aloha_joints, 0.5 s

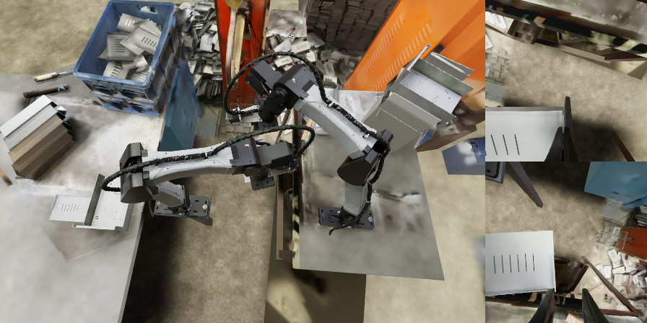R joints 53 117 127 -84 -11 -50, 238 56 218, 1 32 -95, 97 24 9, 29. L joints -73 84 73 -63 0 2, 90 14 155, 9 -26 -96, -96 -27 -1, 2. Camera -117 74 854, 35 2 -94, 7 -100 0
[-1.277, 1.461, 1.267, -1.100, -0.007, 0.026, 0.02, 0.921, 2.048, 2.213, -1.470, -0.186, -0.875, 0.31]

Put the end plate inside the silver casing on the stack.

[-1.279, 1.456, 1.281, -1.097, -0.022, 0.029, 0.00, 0.929, 2.074, 2.211, -1.499, -0.206, -0.892, 0.30]
